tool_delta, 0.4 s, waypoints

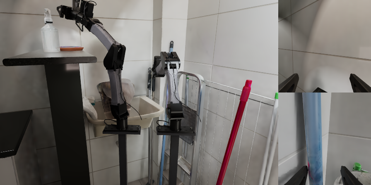R 252 172 1477, 72 -11 69, 69 -4 -72, 58. L -444 -194 1198, -76 -37 53, 57 1 82, 92. Camera 476, 0 26 97, 100 0 0

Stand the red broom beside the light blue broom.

R507572450484491501514 L500500500500500500501
